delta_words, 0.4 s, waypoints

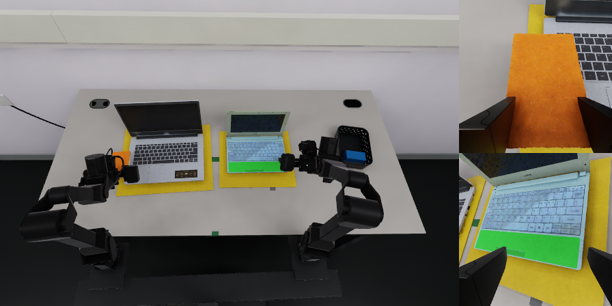R 249 888 485, -47 70 54, 88 43 21, 80. L -410 916 449, -7 72 69, 99 -1 10, 56. Camera 1000, 2 86 50, 100 -2 0

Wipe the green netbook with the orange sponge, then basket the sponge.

R right 0 close 1 L right 124 up 2 away 30 tipnear 2 cw 1 close 17
